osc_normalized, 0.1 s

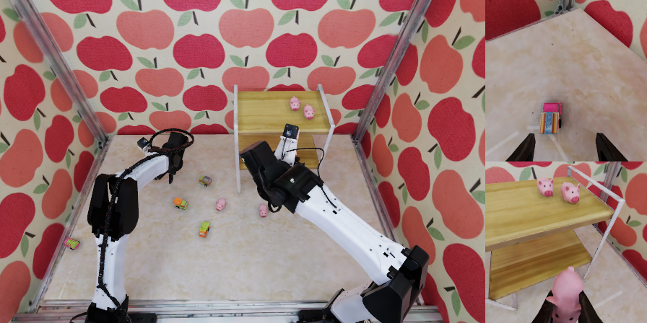R 354 -175 332, 82 -38 -42, -40 -91 3, 23. L 531 287 82, 48 59 -65, 81 -59 6, 60. Camera -110 -40 890, 63 -1 -78, -2 -100 0

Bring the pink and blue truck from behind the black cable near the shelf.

[0.019, 0.018, 0.051, -0.009, 0.003, 0.033, 0.60, -0.002, 0.000, 0.000, 0.000, 0.000, 0.000, -0.31]
